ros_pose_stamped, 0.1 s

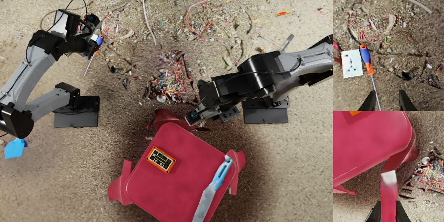R -110 -103 305, -18 32 -93, 87 48 0, 19. L 198 295 158, 40 -28 -87, -59 -80 -1, 32. Camera -255 21 1019, 21 0 -98, -2 -100 0
right_pose: {position: {x: -0.1098, y: -0.1026, z: 0.3047}, orientation: {x: -0.498, y: -0.846, z: -0.096, w: 0.163}}
right_gripper: {position: 0.0193}
left_pose: {position: {x: 0.1978, y: 0.2945, z: 0.1580}, orientation: {x: 0.919, y: -0.304, z: 0.242, w: 0.072}}
left_gripper: {position: 0.0318}

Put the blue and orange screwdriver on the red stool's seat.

right_pose: {position: {x: -0.1496, y: -0.0846, z: 0.3158}, orientation: {x: -0.421, y: -0.883, z: -0.092, w: 0.188}}
right_gripper: {position: 0.0000}
left_pose: {position: {x: 0.2110, y: 0.3164, z: 0.1310}, orientation: {x: 0.934, y: -0.263, z: 0.231, w: 0.062}}
left_gripper: {position: 0.0306}
